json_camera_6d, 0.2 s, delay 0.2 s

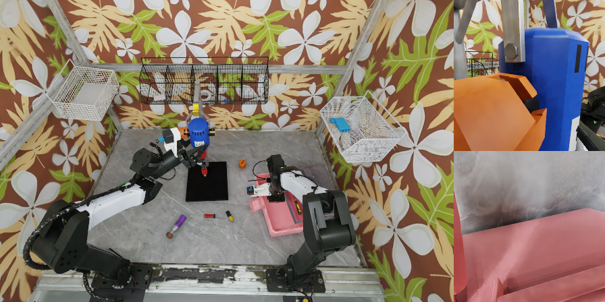R 196 195 923, 1 46 89, -2 -89 47, 28. L -88 -36 703, 83 -55 9, 51 67 -54, 62. Camera 871, 0 -64 -77
{"right": {"position": [0.196, 0.195, 0.923], "rotation": [-1.000, 0.018, -0.003, -0.018, -0.885, 0.465], "gripper": 0.028}, "left": {"position": [-0.088, -0.036, 0.703], "rotation": [-0.241, -0.492, -0.837, 0.505, 0.673, -0.541], "gripper": 0.062}}

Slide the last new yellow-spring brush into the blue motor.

{"right": {"position": [0.195, 0.171, 0.902], "rotation": [-0.999, 0.027, -0.020, -0.033, -0.893, 0.449], "gripper": 0.029}, "left": {"position": [-0.088, -0.036, 0.703], "rotation": [-0.241, -0.492, -0.837, 0.504, 0.674, -0.541], "gripper": 0.050}}
